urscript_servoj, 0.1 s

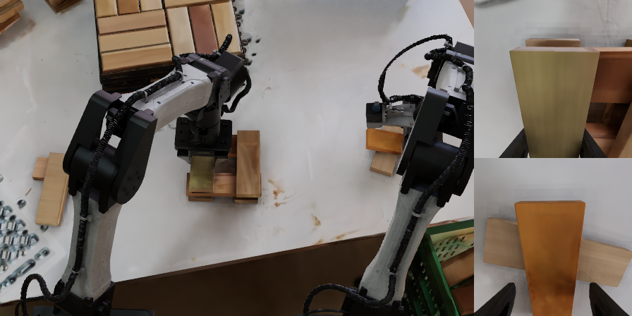R joints -22 123 91 -58 -12 -107, 389 -347 37, 8 19 -98, 99 -9 7, 70. L joints -29 117 87 -63 -2 -30, 327 53 53, -3 6 -100, 0 -100 -6, 46. Camera -297 -30 1112, 51 1 -86, 3 -100 0
servoj([-0.3852, 2.1459, 1.5947, -1.0132, -0.2151, -1.8631]) # right
rq_move(64) # right
servoj([-0.5087, 2.0495, 1.5265, -1.0968, -0.0349, -0.5153]) # left
rq_move(131) # left

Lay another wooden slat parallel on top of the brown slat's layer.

servoj([-0.3703, 2.1458, 1.5619, -0.9806, -0.1964, -1.8435]) # right
servoj([-0.5038, 2.0467, 1.4952, -1.0616, -0.0271, -0.5101]) # left
rq_move(255) # left
